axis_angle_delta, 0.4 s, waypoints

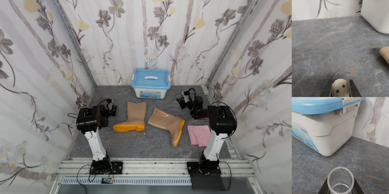R 495 -224 102, 81 51 -28, 53 -85 -2, 31. L 464 331 34, 88 -27 -39, -28 -96 4, 25. Camera -134 51 882, 64 1 -77, 0 -100 -1

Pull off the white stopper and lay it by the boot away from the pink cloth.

right position: -0.1 0.1 -1.7; rotation: -0.25 -0.29 -0.92 1.5; gripper: 2.0
left position: 0.6 0.3 -0.9; rotation: 0.42 -0.68 0.59 3.0; gripper: 0.0
